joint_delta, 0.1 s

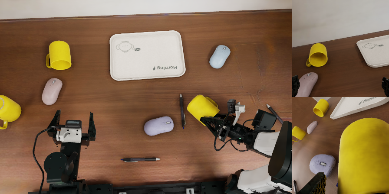R joints -27 95 15 14 -75 -21, 247 -191 69, 52 81 -25, 50 -53 -68, 32. L joints 1 2 0 -5 4 13, 242 247 184, 99 -3 -10, -5 -98 -21, 88. Camera 24 31 907, 35 -1 -94, -3 -100 -1

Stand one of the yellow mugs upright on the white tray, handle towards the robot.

R502505499504501552499
